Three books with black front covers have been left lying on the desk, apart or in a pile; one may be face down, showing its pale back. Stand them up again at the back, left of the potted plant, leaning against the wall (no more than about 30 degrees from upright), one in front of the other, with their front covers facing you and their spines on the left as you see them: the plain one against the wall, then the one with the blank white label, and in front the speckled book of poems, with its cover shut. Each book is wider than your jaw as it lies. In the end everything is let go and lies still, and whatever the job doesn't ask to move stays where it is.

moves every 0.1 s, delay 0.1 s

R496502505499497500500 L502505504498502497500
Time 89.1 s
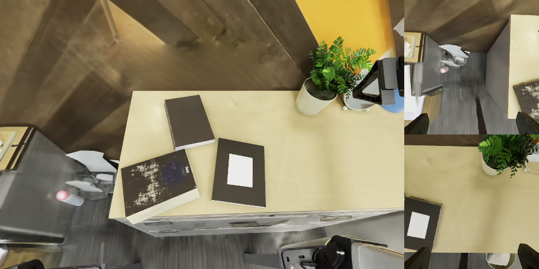C558 R586565316497588547600499508093 L408563304494587548600501510092

R492505509499493500500 L504510507497503494500
R483509518498486500500 L508519513494506488483
R476511524498480500500 L512524517493508483483
R469514528498475501500 L514528519492510479491
R466513529500473502500 L516528520493510477500
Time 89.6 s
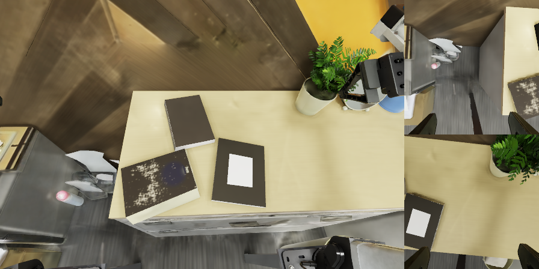C558 R582570321492591542598499519093 L409570308505591541599492507076

R472505521502479502500 L514518514496508482500
R471505519502479502500 L513518513497508481500
R468506521502477502500 L512521513497508479500
R473505519502480502500 L510519512497507482500
R471507520502479503500 L510525513496507480500
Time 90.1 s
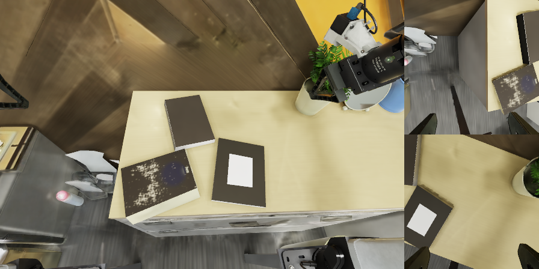C558 R572577329481592534590502543093 L412581314529591530595469501076

R468506521504477504500 L510527513497507479500
R471503518504480504500 L508522511498505482500
R470506517503479504500 L508526511498505480500
R468507518504477504500 L507527513499505479500
R470504517504480504500 L506524511500504481500
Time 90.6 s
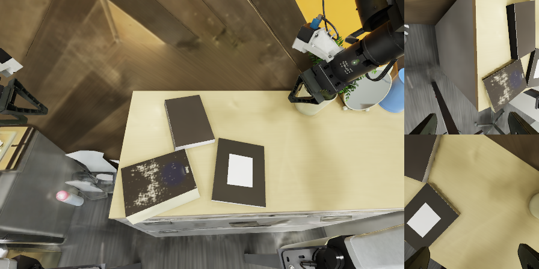C558 R564585335472592526578505562093 L414593318549585519586450500076

R470508516503479504500 L506528511499504480500
R469509518504478505500 L507528512501504479500
R471507517505480505500 L506525512502504481500
R470510515504479505500 L507529512501503479500
R469511515504477506500 L507530513502503478500
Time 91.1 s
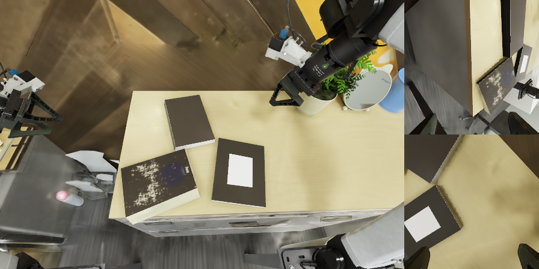C558 R555593340465592518562509578093 L415607321568572511573431501076

R471509515504479506500 L506527513502502480500
R471511515504478506500 L507528513502501480500
R470511515505478506500 L508526515504500480500
R471509515506479507500 L507524516505499481500
R469513514506478507500 L507526518505498481500
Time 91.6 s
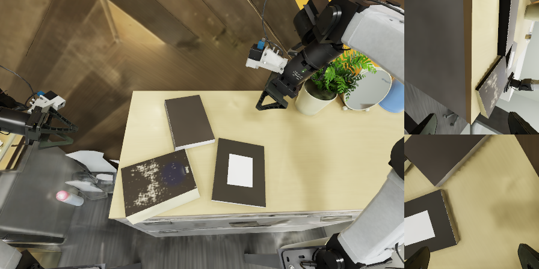C558 R546602344459591508541511590093 L419623322584554503554416504076

R468515515506476507500 L508527519505497481500
R471511514505479507500 L506521518506497484500
R469514513506478507500 L506517516506497487500
R467516513506476507500 L505513516507496490500
R471511510506480506500 L503506515507496493500
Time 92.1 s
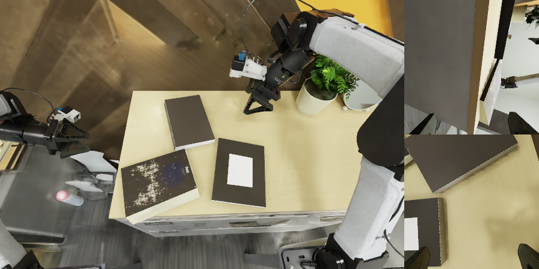C558 R538611349454589499518510598093 L422635324593536503536407508076

R469514508505479506500 L502502512506497495500
R470513508505479506500 L500497511506498497500
R471512509505480507500 L500496511505498498500
R474513505504482506500 L500497510504498498500
R477510503504485506500 L500498509504498498500
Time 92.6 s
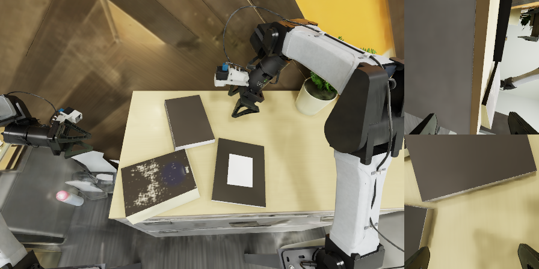C558 R529620352453588491495507600093 L422637326594533505532406506076

R479506503504487506500 L501498507503498498500
R480503503504489506500 L501499504
R482502503503490506500 L501500502
R485501503503492505500
R486501502502493505500
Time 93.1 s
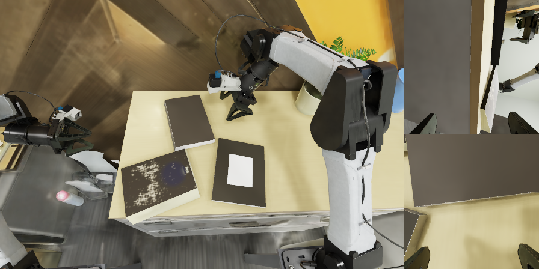C558 R524625353452587488482504598093 L422636328595531508531405504076

R485501502502493505500
R484502502502493505500
R485502501501493504500
R487500501501494504500
R489498502501496504500
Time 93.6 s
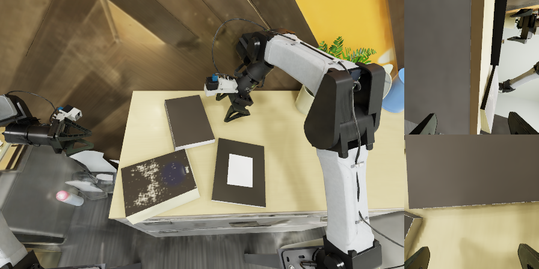C558 R522627353452587486477503597093 L422636328595531508530405504076

R490496501501497504500
R491496501501497504500
R491496501501497504500
R491496501501497504500
R492497500501498503500
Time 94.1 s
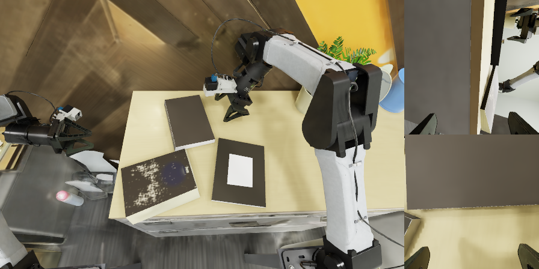C558 R521627353451586486475502597093 L422636328595531508530405504076

R494498499
R497500500
hold
hold
hold
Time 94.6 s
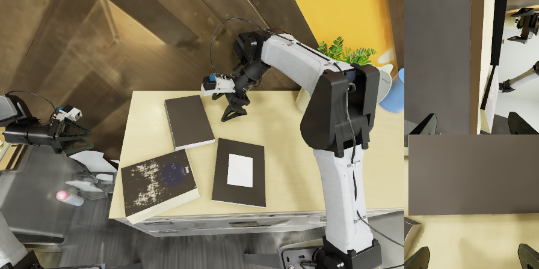C558 R519626353450585485473501596093 L422636328595531508530405504076

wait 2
R499509500
R498519499
R497528497
R498535490495500499500
R498531489495500499500
R499527489495501498500
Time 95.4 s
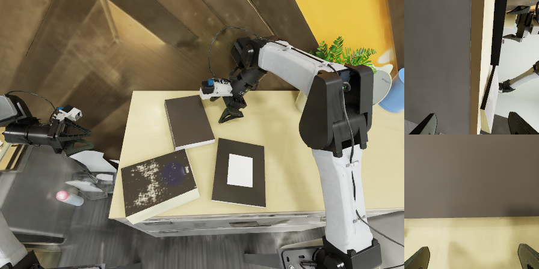C558 R518632355449585488473497596093 L422636328595531508530405504076

R500518490495501498500
R500512491496501499500
R495510490496501499500
R489509488496501499500
R483508486496502498500
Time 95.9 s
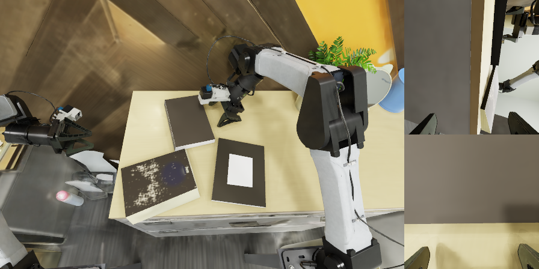C558 R517636354449585487472497596093 L422636328595531508530405504076

R480508484495503498500
R478508483495505498500
R476507483495506498500
R469505479495506498500
R462502477496506499500
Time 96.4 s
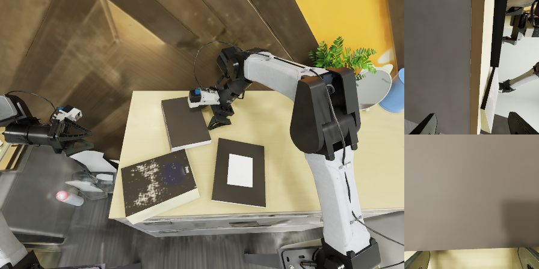C558 R508638352449585488474498597093 L422636328595531508530405504076

R460500477496507499500
R461500477495507498500
R463501478495507497500
R462500481497508498500
R461500486498508498500
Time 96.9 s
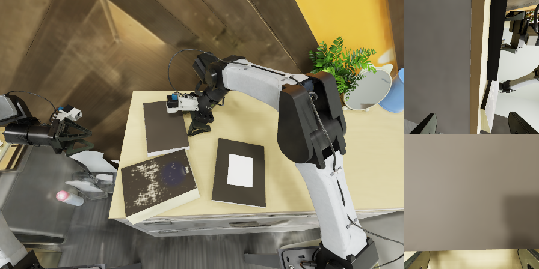C558 R492638346448585489478499598093 L422636328595531508530405504076

R461501488498509498500
R461501490498509499500
R460501492498509499500
R464500494498508499500
R467500494499508499500
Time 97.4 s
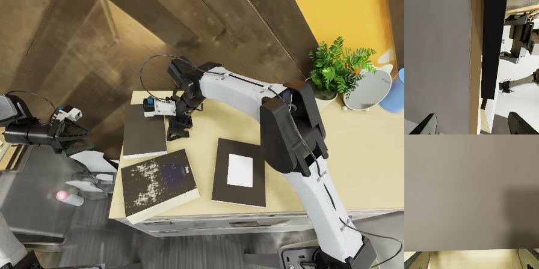C558 R476638342448585492484500599093 L422636328595531508530405504076

R475501494499507498500
R480501496499506498500
R487501497499505498500
R493501499499504499500
R497501499499503499500
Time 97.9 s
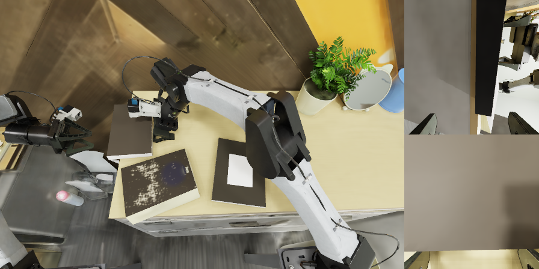C558 R468638340448585494489501599093 L422636328595531508530405504076

R498501499500503499500
R504495500
R511489500
R514474500
R516458501
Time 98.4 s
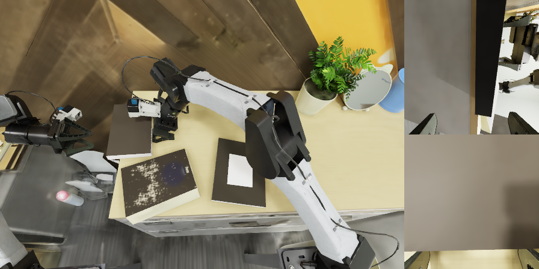C558 R468638340448585493489501599093 L422636328595531508531405504076

R525448509501505500500
R530439522505507503500
R534441530507509504500
R533450528507509503500
R528464519505507502500
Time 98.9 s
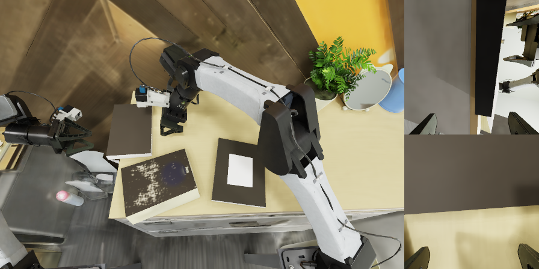C558 R477628343450586494496504600093 L422636328595531508531405504076

R525477510503505500500
R522484506502504499500
R519483505502504499500
R519479507503504500500
R519476508504504500500
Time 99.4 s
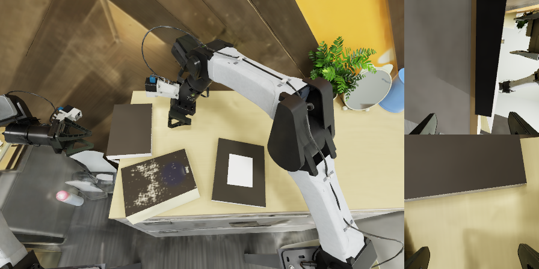C558 R482625346449586497500504600093 L422636328595531508531405504076

R519476507504504500500
R518477506504504500500
R517479505503504500500
R515481505503503500500
R513482505504503500500
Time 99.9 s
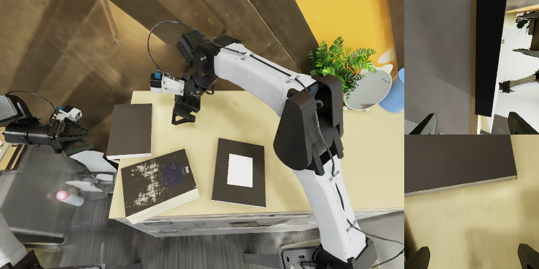C558 R485623347449586498503504600093 L422636328595531508531405504076

R511482503504502500500
R510482503504502500500
R510481504504502500500
R510481504504502500500
R508482504504502500500
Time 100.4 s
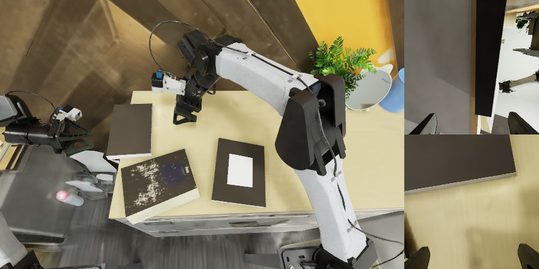C558 R486622348449586499503503600093 L422636328595531508531405504076

R506488503
R503496501
R501503499
R501505499
R500504499
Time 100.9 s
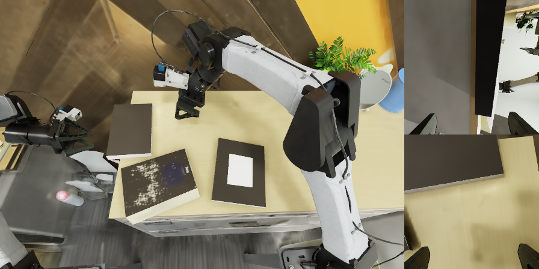C558 R488617349449586503505500600093 L422636328595531508531405504076

R500503499
R500503500
R499502500
R499502500
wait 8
L509500499
L519500498500499500500
L532497495
L540487496499497499500
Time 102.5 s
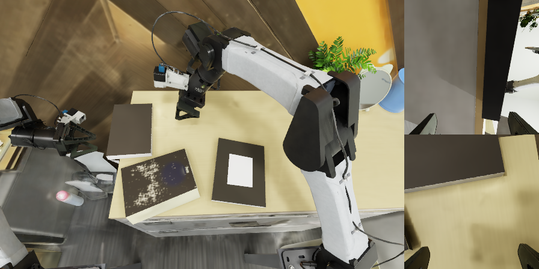C558 R488618348449586503505500600093 L426641326595532507531405504076

L539478503501496499500
L536475507500495498500
L529478508498495497500
L526481506496496496500
L514482505497496496500
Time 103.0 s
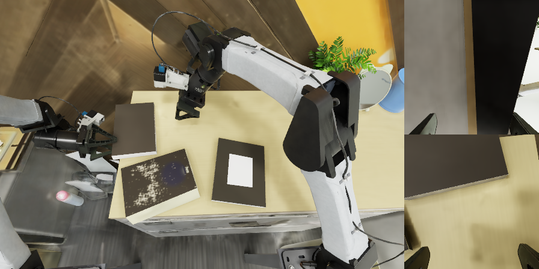C558 R488618348449586503505500600093 L441641325594534507533406502076

L506482504498496497500
L501482504501497498500
L500483505503498498500
L500483505504498498500
L500483505505498499500
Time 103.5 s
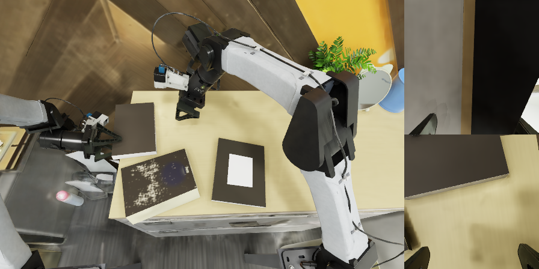C558 R488618348450586502505500600093 L443640326594532508532406508076

L500483504504499499460
L501485503502499499460
L502488502501500499460
L503487500500500499464
L503483501500500499467
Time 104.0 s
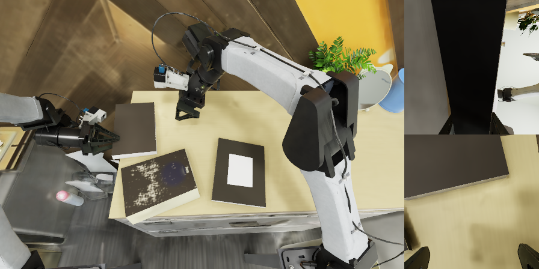C558 R488618348450586502505500600093 L443636327594532510531405505034

L504482501500500499467
L504484501500500499468
L504486501
L503482501
L502477500
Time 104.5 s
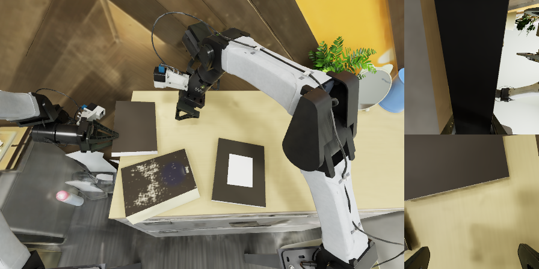C558 R488618349449586502505500600093 L444632327594532510532405505031

L502467501
L501460503
L501468505
L500476509506499499490
L500481511507499498490
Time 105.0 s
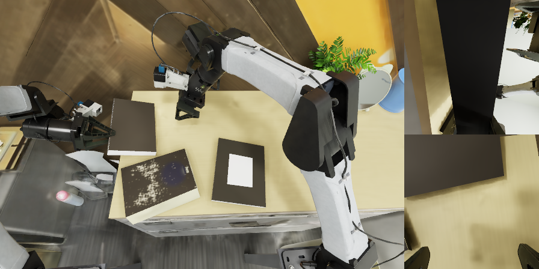C558 R488618349449586502505500600093 L444624324594533508532406510029

L501483510506499498490
L501484510506499498490
L501483510506499498490
L501484509506499497490
L501487507505499497490
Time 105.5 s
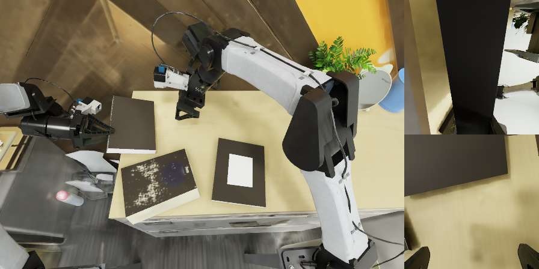C558 R488618349449586502505500600093 L444623326594534508533406508029

L501492504503499497490
L501497502
hold
hold
hold
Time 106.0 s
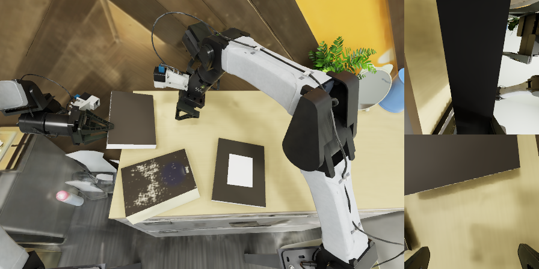C558 R488618349449586502505500600093 L444620327594531510531405506029

hold
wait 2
R505499501499503499500 L504500503503501500490
R511497501498506498500 L508498506506502499490
R520495501496511496460 L516496512511504497490
R531493502495516495460 L521493517516505495490
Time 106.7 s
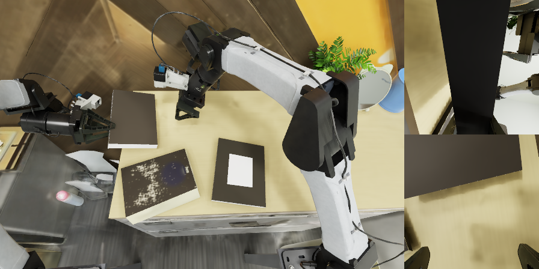C558 R489618349450586502507501600082 L446619328595530509530405502029

R541490502495521493481 L525492520520505493490
R547483500496524492500 L528494520521506492490
R549475499497526492500 L529496518520506491490
R551473497498526492500 L530497518520506491490
R553477494497526492500 L528501516517506491490
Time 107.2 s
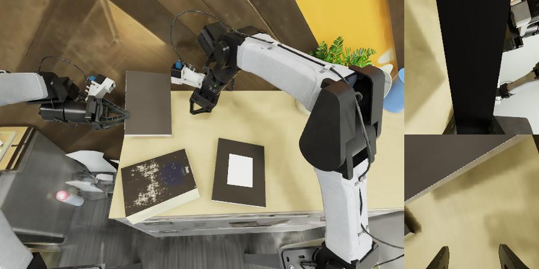C558 R502618349458590506531508595053 L457614336597522508523408468029

R555483492497525491500 L526502513514506492490
R544487493498519492500 L518505510507504493490
R544488492498518492500 L517508510506504494490
R546489491498519492500 L517511512507504495490
R544489490498517493500 L516512511506503496490
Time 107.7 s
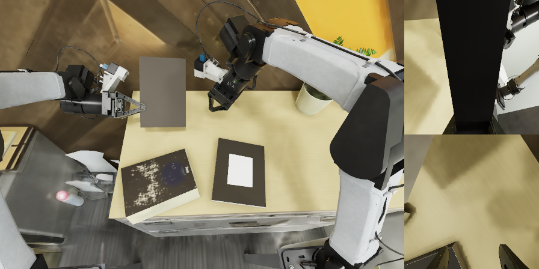C558 R518614348467594510554510583053 L467610341599514505514420442029

R547488491499518492500 L516512511505503496490
R550489489499518492500 L516514510503503497490
R546491489499517492500 L513518505499502497490
R548491488499518492500 L514522508500501498490
R549492486499518491500 L514525510499500499490
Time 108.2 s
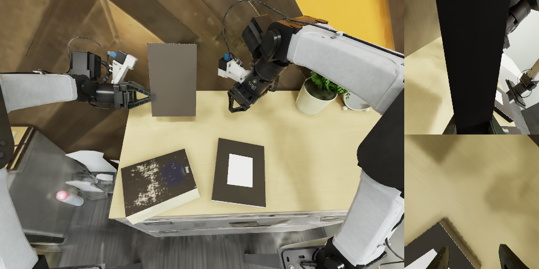C558 R533613346477596512571509570053 L474607348600509503508441419029

R544492485498516492500 L511528509494500500490
R543492486499516492500 L513531514496499501490
R542493485499516492500 L515531524504497500490
R536494485499513492500 L518528532509496500490
R529493487500510493500 L517527532504496500490
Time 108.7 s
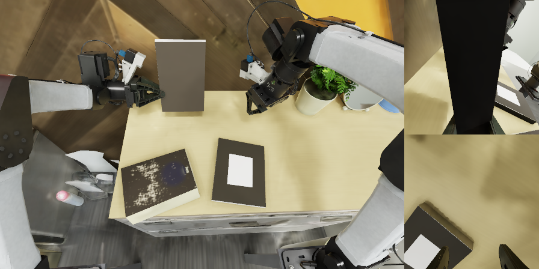C558 R547612343485598511583507555053 L481608354600505501502460408029

R521494489501507495500 L513528530501494501490
R516494489501505496500 L510529527501493501490
R513494491501504496500 L508528526501493501490
R511494492501503496500 L507526525501492501490
R511494492501502497500 L506526523500492501490
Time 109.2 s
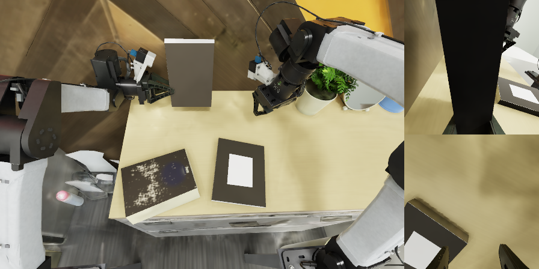C558 R551612342488599511587505550053 L486612360600502498498472404029

R510494492501502497500 L505524521500492501490
R510494492501502497500 L504523520498491501490
R508494494501501497500 L503523519499491501490
R506496496 L504524520499491500490
R504500498 L505525521499491500490
